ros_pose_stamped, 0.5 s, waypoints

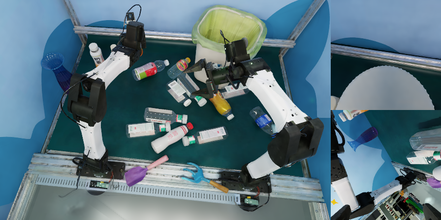R 295 -39 266, -2 89 -46, -49 -41 -77, 88. L 566 226 224, 89 21 -42, 23 -97 -1, 52. Camera -148 26 890, 46 3 -89, 8 -100 1
right_pose: {position: {x: 0.2951, y: -0.0393, z: 0.2655}, orientation: {x: -0.829, y: 0.211, z: 0.141, w: 0.499}}
right_gripper: {position: 0.0885}
left_pose: {position: {x: 0.5657, y: 0.2265, z: 0.2240}, orientation: {x: -0.836, y: -0.092, z: -0.537, w: 0.067}}
left_gripper: {position: 0.0523}

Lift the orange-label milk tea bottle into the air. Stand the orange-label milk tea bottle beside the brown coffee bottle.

right_pose: {position: {x: 0.2968, y: -0.0391, z: 0.2600}, orientation: {x: -0.829, y: 0.215, z: 0.145, w: 0.496}}
right_gripper: {position: 0.0897}
left_pose: {position: {x: 0.5718, y: 0.2491, z: 0.1660}, orientation: {x: -0.850, y: -0.120, z: -0.506, w: 0.082}}
left_gripper: {position: 0.0366}
